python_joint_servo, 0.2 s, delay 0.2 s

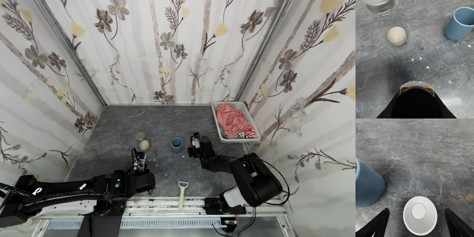R joints 20 89 23 25 -1 0, 330 -181 38, 71 27 -65, 36 -93 0, 86. L joints -76 67 41 -48 -37 -63, 154 114 120, 65 -8 -75, -14 -99 -2, 43. Camera -58 -59 804, 63 -1 -77, -1 -100 1
right.servo_j([0.353, 1.548, 0.403, 0.441, -0.013, -0.007])
right.gripper.move(0.086)
left.servo_j([-1.328, 1.171, 0.710, -0.833, -0.650, -1.108])
left.gripper.move(0.043)

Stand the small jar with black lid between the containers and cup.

right.servo_j([0.353, 1.551, 0.398, 0.444, -0.011, -0.006])
left.servo_j([-1.328, 1.174, 0.710, -0.817, -0.650, -1.111])
left.gripper.move(0.000)
